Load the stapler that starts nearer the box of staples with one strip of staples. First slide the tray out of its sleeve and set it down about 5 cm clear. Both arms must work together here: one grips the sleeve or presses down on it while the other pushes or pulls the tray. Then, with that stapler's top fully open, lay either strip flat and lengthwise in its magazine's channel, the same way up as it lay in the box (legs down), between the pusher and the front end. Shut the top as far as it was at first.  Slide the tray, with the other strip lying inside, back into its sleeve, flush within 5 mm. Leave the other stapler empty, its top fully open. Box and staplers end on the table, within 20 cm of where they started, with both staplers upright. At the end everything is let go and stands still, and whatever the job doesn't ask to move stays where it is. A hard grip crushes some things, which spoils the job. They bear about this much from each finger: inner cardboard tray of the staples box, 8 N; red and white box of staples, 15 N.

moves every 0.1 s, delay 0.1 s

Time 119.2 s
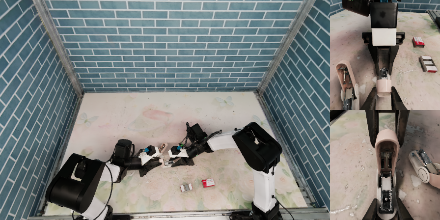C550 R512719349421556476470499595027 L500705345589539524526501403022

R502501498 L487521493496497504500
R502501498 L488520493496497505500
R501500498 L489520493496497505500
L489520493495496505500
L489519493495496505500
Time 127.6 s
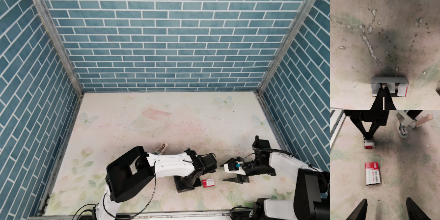C550 R567706332421561508495481598056 L527719320500600500598500521003

L504499502
L503499501
L502499499
L502499499
hold
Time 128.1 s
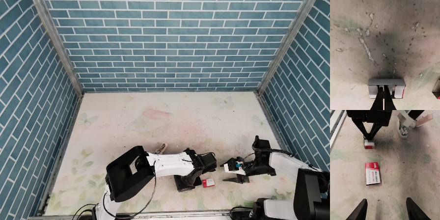C550 R567706333421561508495481598056 L528719321502600500597498522003

hold
hold
hold
L500500500500500500539
L500500500500500500539
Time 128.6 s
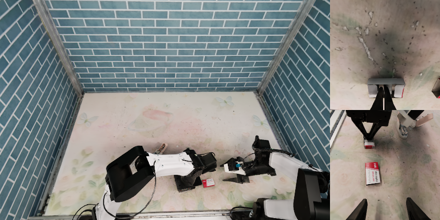C550 R567706332421561508495481598056 L528719321502600500597498523021

L500500500500500500521
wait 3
L500498500
L500496500
L500496500
L500496500
L500496500
L500496500
L500496501
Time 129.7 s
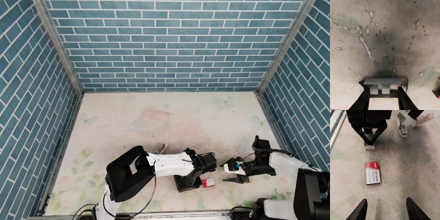C550 R567706332421561508495481598056 L527719321501600499597499523042

L501496501
L502496501
L502497501
L501497501
L501498501
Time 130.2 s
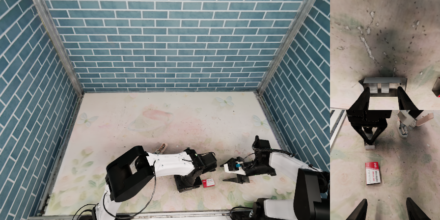C550 R567706332421561508495481598056 L528718321501600499597499523042

L501498501
L501498501
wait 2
L502500499500502500474
L504501497500504500474
L504502497500504500486
L502504497500504500500
L501505497500503501500
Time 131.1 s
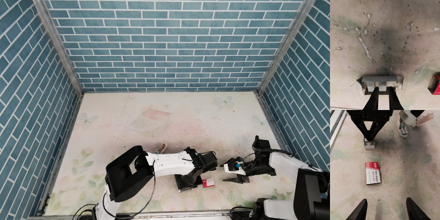C550 R567706332421561508495481598056 L528717321502600500598498522016

L501505497
L501505497
L500505498
L500505498
L500505498
L500505498
L500504498
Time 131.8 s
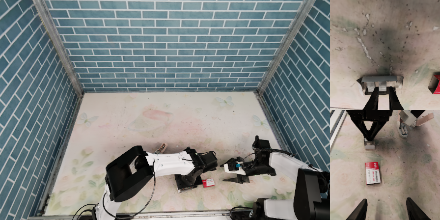C550 R567706332421561508495481598056 L529717321503600500598498520016

L500504498
L499504499
L499504500
L499504500
L498503500
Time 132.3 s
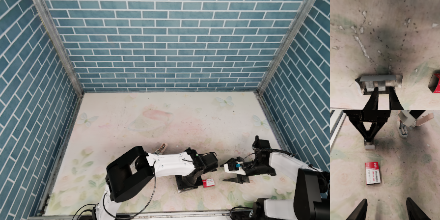C550 R567706332421561508495481598056 L529718321502600500598498520016

L499502500
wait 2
L498501501
L496501502
L496502501
L497503501
L497503501
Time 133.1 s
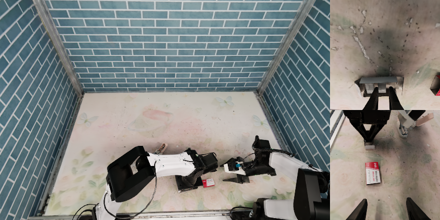C550 R567706332421561508495481598056 L529719321502600499598498520016

L498503502
L497503502
L497504501
L497505501
L497505501
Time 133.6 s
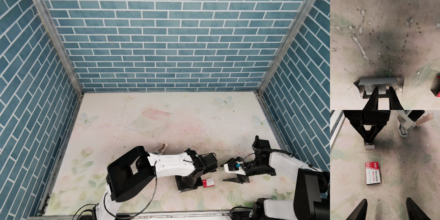C550 R567706332421561508495481598056 L529719321503600500598498519016

L497504501
L497504501
L497504501
L497504501
L498503501
L498503501
L498503500
L498503500
L498503500
L497503500
L498503500
L497503500
L497503500
L497501500
L496498500
L496498500
L497498500
L497499500
L497499500
L497500500
L497501500
L498502500
L498503500
L497503500
L497503500
L497503500
L497503500
L498503500
L497503500
L498503500
L497503500
L498503500
L497503500
L498503500
L497503500
L497503500
L498500500
L497497500
L498497500
L498497500
L498497500
L498497500
L497497500
L498497500
L498497500
L498497500
L498497500
L498497500
L498497500
L499498500
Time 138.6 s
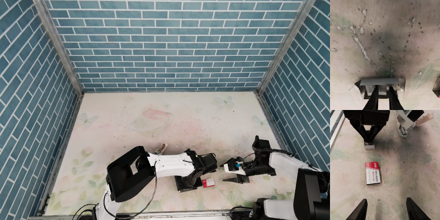C550 R567706332421561508495481598056 L527719320501600499598500519016

L503498501
L506498502501499497500
L507498503501499497500
L506498503501499497500
L506493502501500497500
L506489502501500497500
L505489502
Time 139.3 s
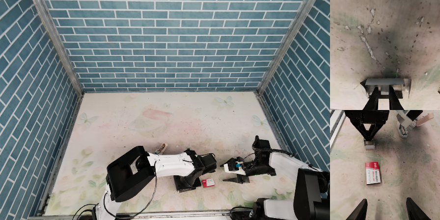C550 R567706332421561508495481598056 L527719320500600499598500519016

L505490501
L503491500
L502492500
L502492500
L502492500
L502493500
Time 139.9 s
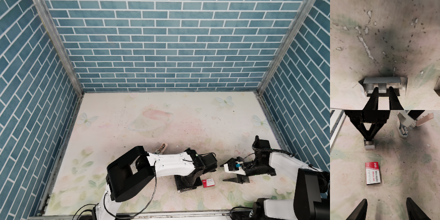C550 R567706332421561508495481598056 L528718321500600499598500519016

L502494500
L502495500
L501497500
hold
hold
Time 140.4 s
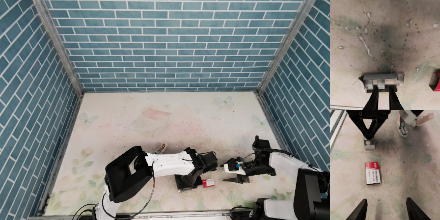C550 R567706332421561508495481598056 L528716321502600500598498519016

hold
L499502498500502500500
L497504496501504501500
L497505497501504501500
L497508497501503501500
L496509498
L497510498
L497510498
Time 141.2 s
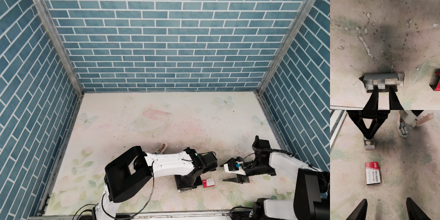C550 R567706332421561508495481598056 L528717321502600500598498518016

L497511498
L497512498
L497513498
L497512498
L496512498
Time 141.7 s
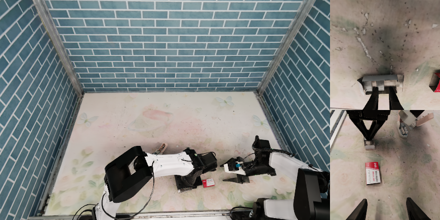C550 R567706332421561508495481598056 L528717321503600500598497518016

L495512497
L495511497
L495511497500502502500
L497509498
L499506498
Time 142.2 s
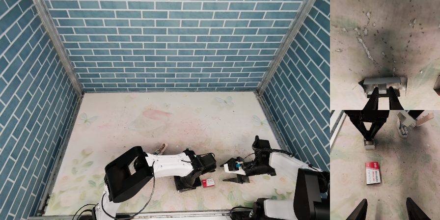C550 R567706332421561508495481598056 L527719321502600501598498518016

L500504499
L499504499
L498504499
L498504499
L498503499
L498503499
L498503499
L498503499
L498503499
L498503499
L499503499
L499502499
L498502500
L499502499
L499502499
L497496500
L495490501
L495491500
L495491500
L495491500
L495491500
L495491500
L496491500
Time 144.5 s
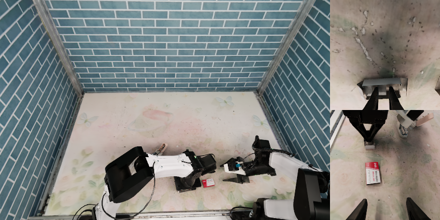C550 R567706332421561508495481598056 L527719320502600501599498516016

L498491500
L503491502
L507491504501499496500
L509492505502499495500
L509492505502499495500
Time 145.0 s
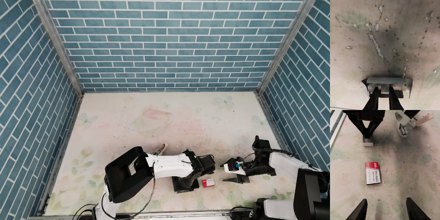C550 R567706332421561508495481598056 L524719319498600499599502516016

L508494504501499496500
L507497504501499497500
L505500503
L502501501
hold
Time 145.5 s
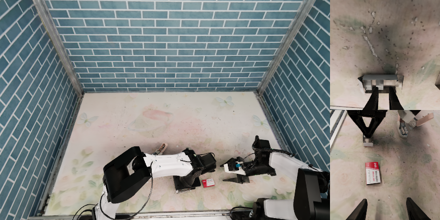C550 R567706332421561508495481598056 L526717320501600500599499516016

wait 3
L499502499
L499502499
L499502499
L499501499
L499502499
L496502498500501501500
L493502497499502501500
L490503496499503501500
L491502496500503501500
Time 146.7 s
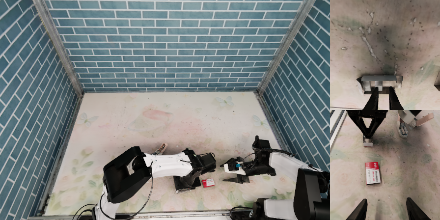C550 R567706332421561508495481598056 L526718320501600500599499516016

L495500498
L498500499
L498501499
L498502499
L497503499
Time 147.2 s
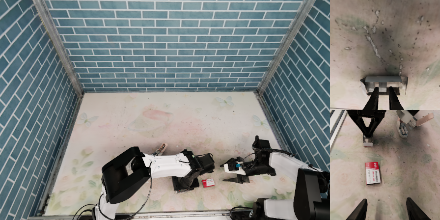C550 R567706332421561508495481598056 L525718320501600500599499516016

L497504499
L497504498
L497504499
L497503499
L497503498
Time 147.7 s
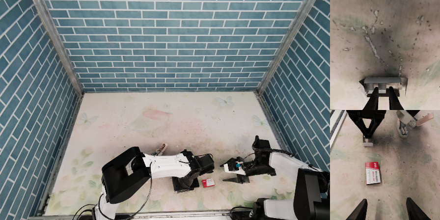C550 R567706332421561508495481598056 L525718320502600501599498516016

L496503498
L496503498
L497502498
hold
hold
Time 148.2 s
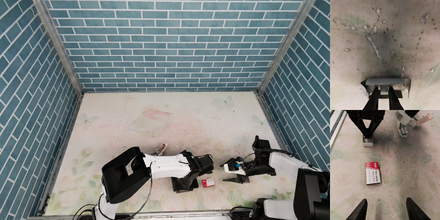C550 R567706332421561508495481598056 L524719320501600500599499515016

hold
L500500500
L501501500
hold
L501502500
L500503501
L500504501
L500504500
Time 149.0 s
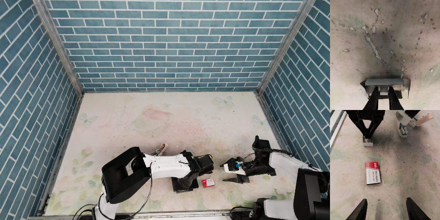C550 R567706332421561508495481598056 L524719320501600500599499514016

L500503500
L500503500
L500503500
L500503500
L499503500
L499503500
L499503500
L499502500
L499502500
L499502500
L499502500
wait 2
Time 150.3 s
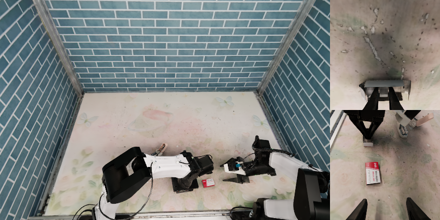C550 R567706332421561508495481598056 L525720320501600500599499514016

hold
hold
L500500500500500500495
L500500500500500500495
L500500500500500500495
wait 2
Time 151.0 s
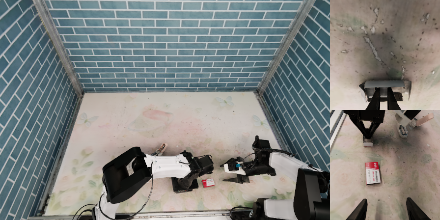C550 R567706332421561508495481598056 L525720320501600500599499514011

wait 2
L502494500
L503489499
L502481500500502500500
L502473502500503499500
L499465508499514499500
L496458513499524499500
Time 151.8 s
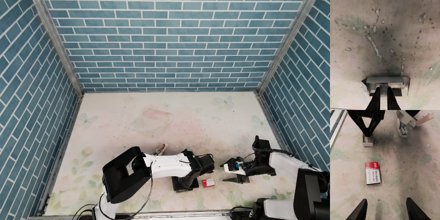C550 R567706332421561508495481598056 L524717320499600499599501511011

L493459520499532499500
L490462524498536499500
L487470525498539500500
L487476525497541500500
L487481525497542500500
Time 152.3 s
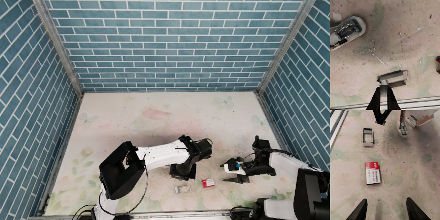C550 R567706332421561508495481598056 L521707330498600498596502472011

L488485526497542500500
L489491526497542500500
L489496526497542501500
L490499526497542501500
L491499527497542500500
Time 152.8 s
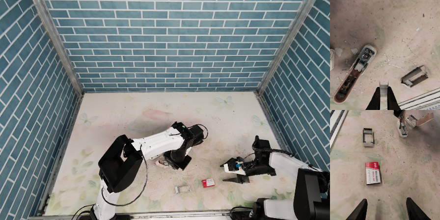C550 R567706332421561508495481598056 L515706340495600495573500432011

L492502526498542500500
L492505524498542500500
L496510517499534500500
L500515512500526499500
L504510508501516497500
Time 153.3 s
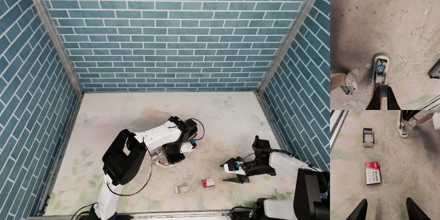C550 R567706332421561508495481598056 L511710347490599494538498407011

L504505506501510497500
L503501505501505498500
L503500504501503498500
L502500503
L502500503
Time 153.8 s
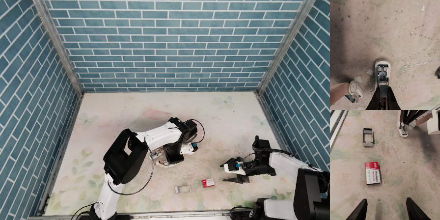C550 R567706332421561508495481598056 L512711348491599495530498405011

L502500502
hold
hold
hold
hold
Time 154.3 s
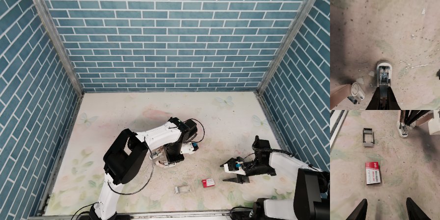C550 R567706332421561508495481598056 L512712349492600496529498404011

L500503499
L500506499499502500500
L501508499500503501500
L501507500
L501507500
L501507499
L501506499
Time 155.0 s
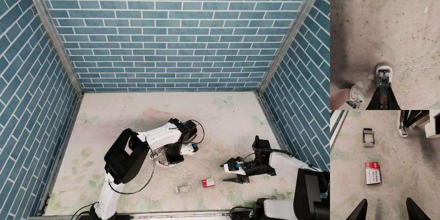C550 R567706332421561508495481598056 L512714349492600496528498404011

L501504499
L501503499
L501502498
L501502498
L501502498
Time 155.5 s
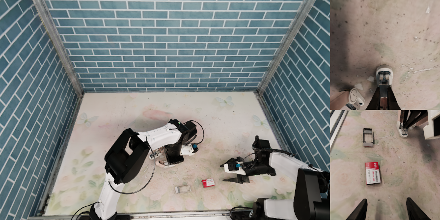C550 R567706332421561508495481598056 L512715349492600496527498404011

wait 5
L501500500
L502500500
L502500500
L502501500
L502501500
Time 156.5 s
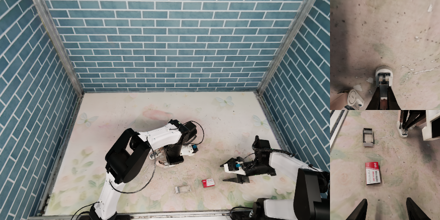C550 R567706332421561508495481598056 L512715349491600495527498404011

L502502500
L502502500
L502501500
hold
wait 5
L500500500499500500533
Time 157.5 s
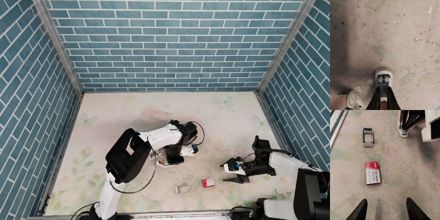C550 R567706332421561508495481598056 L512716349491600496527498404011

L500500500499500500533
L500500500500500500518
L501498501
L501497501
L501497501
L501497501
L501497501
L501497501
L501497501
L501497501
L501497501
L501498500
L500498500
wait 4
L499491500500499498500
L498483501500499497500
L494482500503499487500
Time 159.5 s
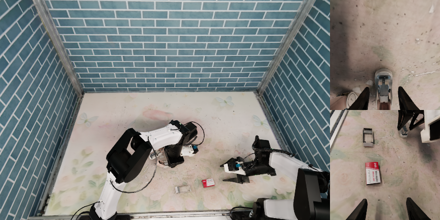C550 R567706332421561508495481598056 L512716348491599495527498404043

L492484500506499478500
L489491499508500470500
L494496503509500466500
L501500507511502463500
L506499508512503462500
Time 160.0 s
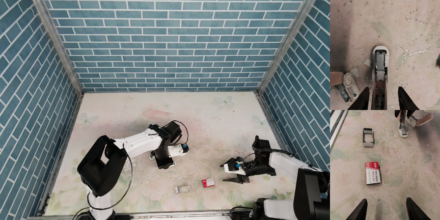C550 R567706332421561508495481598056 L504712344518598502530497405043

L508495509513503461500
L509491510514504460500
L509489510515504459500
L508487509516505459500
L508484508517505459500
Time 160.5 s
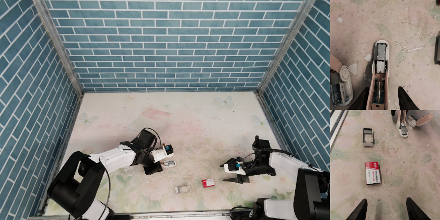C550 R567706332421561508495481598056 L499714343555583513532494406043

L507480508518505458500
L506477508519506458500
L504474507520506458500
L507475506517506468500
L509474505515506478500
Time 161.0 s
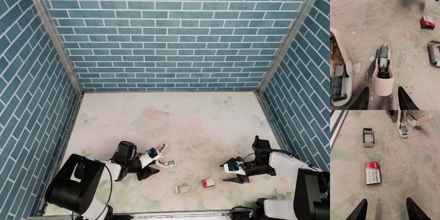C550 R567706332421561508495481598056 L496716343582552523532491406043

L511472506514506486500
L507480503510505490500
L504488500506504493500
L503491499504503495500
L501495499503502496500
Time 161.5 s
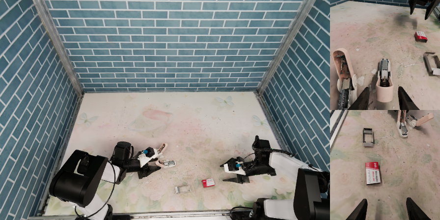C550 R567706332421561508495481598056 L499709345588541524528497404043

L500498499502501498500
hold
hold
hold
hold
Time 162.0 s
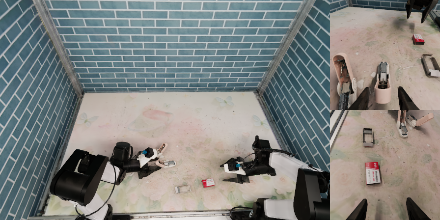C550 R567706332421561508495481598056 L499708344589538524526499404043

hold
hold
L500501500499500501495
L500501500499500501495
L500501500499500501490
L500501500500500500490
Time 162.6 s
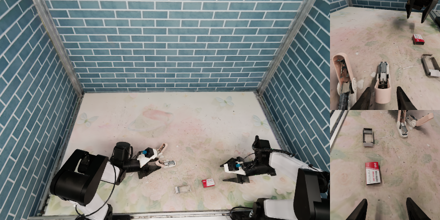C550 R567706332421561508495481598056 L499709344589539524526498404036

L500500501500500500490
L500500501500500500490
L500500501500500500490
L500500501500500500490
L500500501500500500490
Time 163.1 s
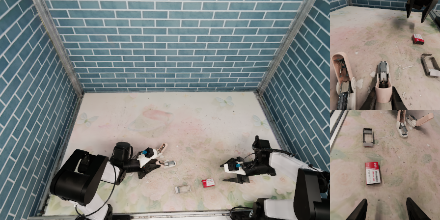C550 R567706332421561508495481598056 L499709344589539524526498404022

L500500501500500500495
L500500501501500500495
L503497501498500510495
L507495502495500519505
L509495502493499528500
